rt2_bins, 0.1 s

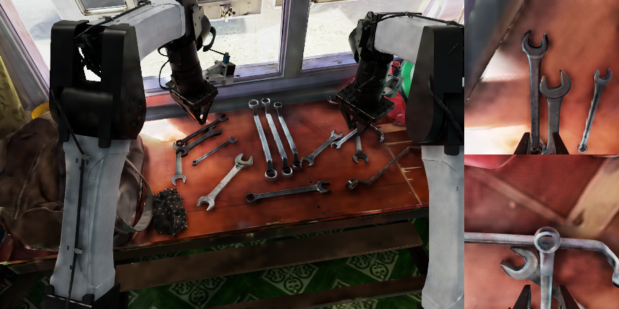R 476 -211 19, 6 -5 -100, -75 -67 -1, 24. L 459 147 55, 2 -6 -100, -67 -74 4, 20. Camera -80 0 553, 65 9 -75, 9 -100 -5

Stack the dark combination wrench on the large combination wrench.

0 128 128 128 128 128 128 188 128 128 128 128 128 128 199
